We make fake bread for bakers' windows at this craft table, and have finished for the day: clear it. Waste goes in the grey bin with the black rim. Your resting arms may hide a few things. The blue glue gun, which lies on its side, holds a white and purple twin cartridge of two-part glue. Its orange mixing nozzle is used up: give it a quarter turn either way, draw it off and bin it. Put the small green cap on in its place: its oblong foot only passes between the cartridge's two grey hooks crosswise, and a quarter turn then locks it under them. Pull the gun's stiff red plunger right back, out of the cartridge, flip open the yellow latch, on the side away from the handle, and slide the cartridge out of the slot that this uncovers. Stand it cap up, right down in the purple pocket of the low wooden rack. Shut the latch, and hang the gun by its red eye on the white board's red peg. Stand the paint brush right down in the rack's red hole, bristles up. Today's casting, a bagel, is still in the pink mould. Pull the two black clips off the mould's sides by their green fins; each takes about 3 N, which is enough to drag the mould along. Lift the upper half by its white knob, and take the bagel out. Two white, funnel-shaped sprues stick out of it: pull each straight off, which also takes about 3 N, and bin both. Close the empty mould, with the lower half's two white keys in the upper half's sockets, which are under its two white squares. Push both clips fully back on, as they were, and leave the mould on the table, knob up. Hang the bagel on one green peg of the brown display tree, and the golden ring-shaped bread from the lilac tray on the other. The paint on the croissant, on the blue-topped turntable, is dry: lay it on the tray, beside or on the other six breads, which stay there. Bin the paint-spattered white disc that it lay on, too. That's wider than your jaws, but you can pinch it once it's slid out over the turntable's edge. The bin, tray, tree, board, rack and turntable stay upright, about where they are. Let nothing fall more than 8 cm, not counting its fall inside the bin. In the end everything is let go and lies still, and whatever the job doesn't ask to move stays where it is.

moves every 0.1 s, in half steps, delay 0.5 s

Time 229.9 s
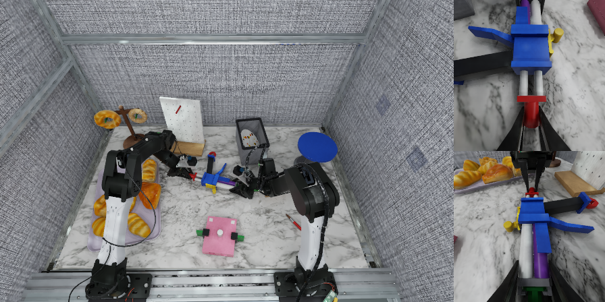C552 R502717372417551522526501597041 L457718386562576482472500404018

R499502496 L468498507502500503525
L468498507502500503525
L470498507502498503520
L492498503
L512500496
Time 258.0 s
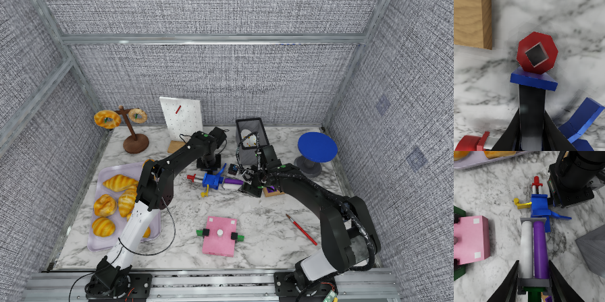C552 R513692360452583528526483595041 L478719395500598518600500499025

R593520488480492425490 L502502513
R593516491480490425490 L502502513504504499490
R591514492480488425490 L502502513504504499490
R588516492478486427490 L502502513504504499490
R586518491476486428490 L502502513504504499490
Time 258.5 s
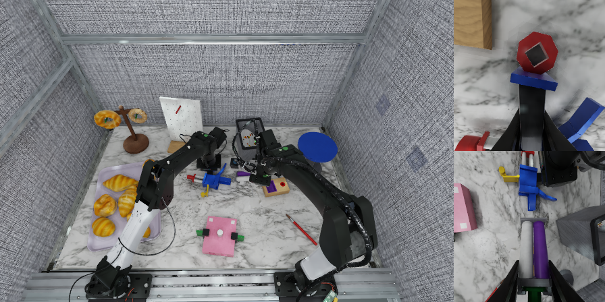C552 R524685364481594530515473595041 L478719395500598518600500499025

R578522492477486432490 L502502513504504499490
R572524494477486435490 L502504513506504501490
R567532490476486441490 L502502513504504499490
R562536489476488448490 L502504513
R555536487477490452490 L502502513504504499490
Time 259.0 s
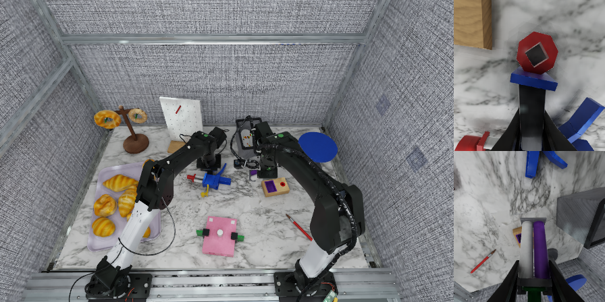C552 R535683368510596526500474597041 L478719395500598518600500499025

R545534484481492461490 L502502513506504501490
R539532481483496468490 L502504513
R535532479485498474490 L502502513
R533538478484498475490 L502502513
R532542476484498475490 L502502513
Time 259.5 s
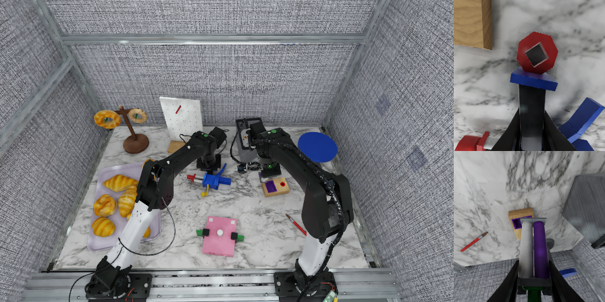C552 R542687370529593521487482597041 L478719395500598518600500499025

R531540477484498475490 L502504513
R531536477485500476490 L502502513
R531532477485500476490 L501504512
R531528477485500476490 L502502513
R531526475485500476490 L502502513
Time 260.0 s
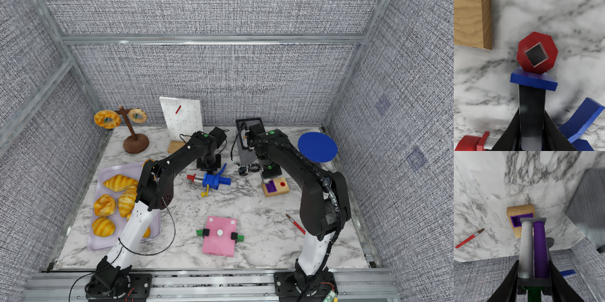C552 R543689370532592521485483597041 L478719395500598518600500499025

R531526475485500476490 L502502513
R531526475482500476490 L502502513
R528522477485500479490 L502502513
R521512482488500484490 L502502513
R513502488494498489490 L502502513
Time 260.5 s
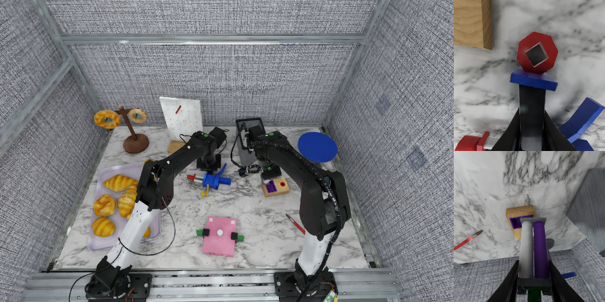C552 R543690371533592522485482597041 L478719395500598518600500499025

R507496492498498494490 L502502513
R503498498 L502502513
L502502513
L502502513
L502502513
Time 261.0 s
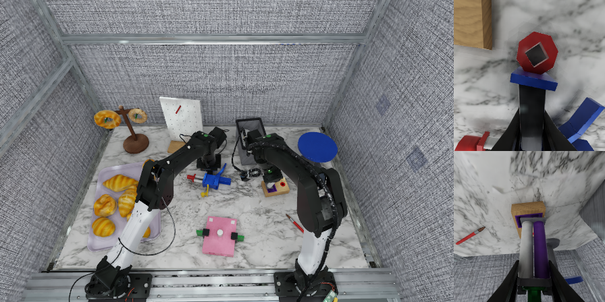C552 R547693369540590516484490598041 L478719395500598518600500499025

R500502500500502497490 L502502513
R501506502500502493490 L502502513
R501512504500502493490 L502502513
R501518504500502493490 L502502513
R501518504 L502502513
R498518504 L502502513
R496514505 L502502513
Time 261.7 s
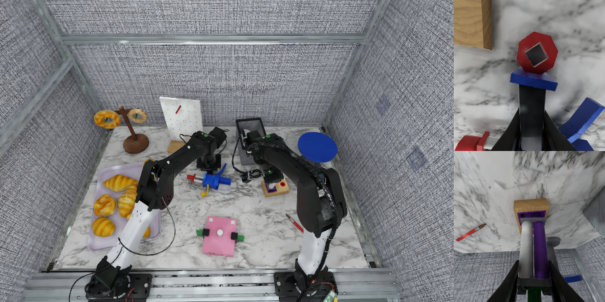C552 R548693368543589516482491598041 L478719395500598518600500499025

R496510508 L502502513
R496508508 L502502513
R498506507 L502502513
R501508504 L502502513
R505508504 L502502513
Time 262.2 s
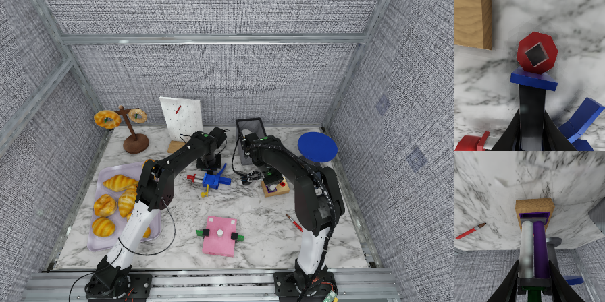C552 R548695367546587515481494598041 L478719395500598518600500499025

R508510501 L502502513
R510508497 L502502513
R506506498499504498490 L502502513
R500504500498502497490 L502502513
R497504502496502495490 L502502513
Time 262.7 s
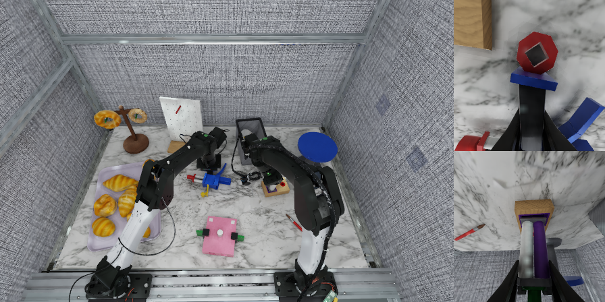C552 R548696368546587516481493598041 L478719395500598518600500499025

R498504504495504494490 L501502512
R496504505494504492490 L501502512
R495502504496502491490 L502502513
R494500505494502489490 L501504512
R494500505494502489490 L502502513
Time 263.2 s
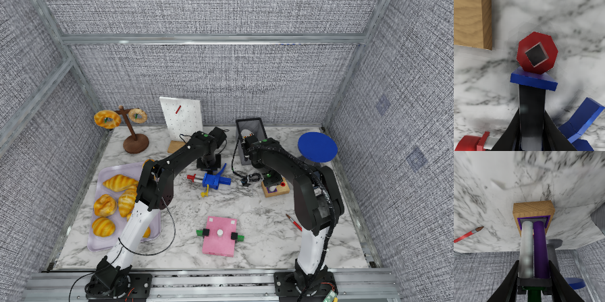C552 R548698368547587515481493598041 L478719395500598518600500499025

R495502506494504489490 L502502513
R494506505496504491490 L501502512
R496504505498504494490 L502502513
R498504504 L501502512
R500504503 L502502513
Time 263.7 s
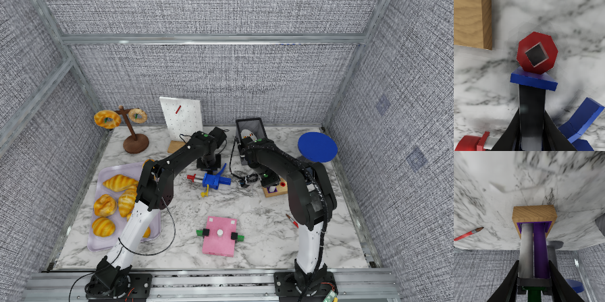C552 R547700368552584511481499598041 L478719395500598518600500499025

R500504503 L501502512
R500504503 L502502513
R500504503 L501502512
R500504503 L502502513
R500504503 L501504512
